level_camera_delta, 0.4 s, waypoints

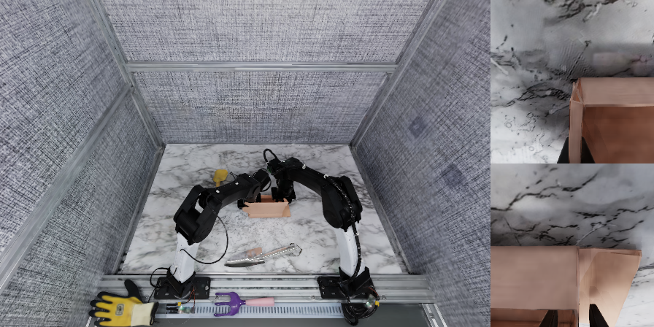R 164 853 454, -2 99 -14, 100 2 2, 25. L 15 856 449, -1 98 19, 100 1 1, 5. Camera 881, 0 77 64, 100 0 0

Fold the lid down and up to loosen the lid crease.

R506456504499500500500 L500500500499500501495
